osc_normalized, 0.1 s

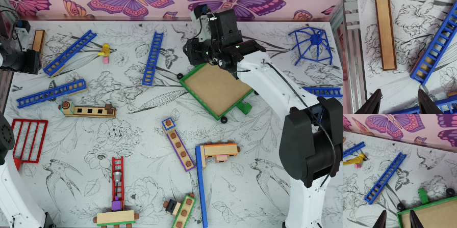R 525 -53 149, 56 46 -69, 40 -88 -26, 31. L 518 442 76, 41 3 -91, -10 -99 -7, 54. Camera 3 2 866, 40 0 -92, 0 -100 0

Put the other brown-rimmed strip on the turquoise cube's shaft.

[0.000, 0.000, 0.000, 0.000, 0.000, 0.000, 0.30, 0.032, 0.024, -0.048, -0.008, -0.007, 0.020, -0.19]
